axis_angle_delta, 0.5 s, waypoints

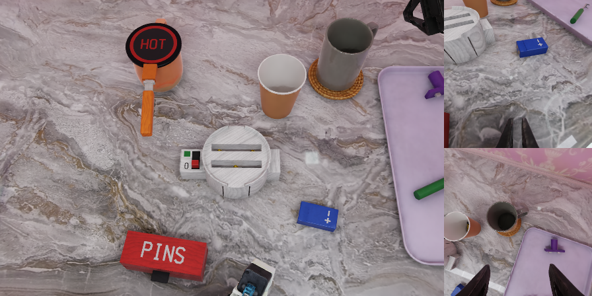R 438 -270 260, 52 18 -84, 33 -94 1, 63. L 97 -31 50, 73 -42 -54, -49 -87 2, 10. Camera -5 1 723, 45 2 -89, 1 -100 -2

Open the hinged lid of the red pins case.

right position: 0.0 0.0 0.0; rotation: 0.44 -0.85 0.29 0.1; gripper: 6.4
left position: -1.2 7.8 0.0; rotation: 0.17 0.05 0.98 11.2; gripper: 0.9
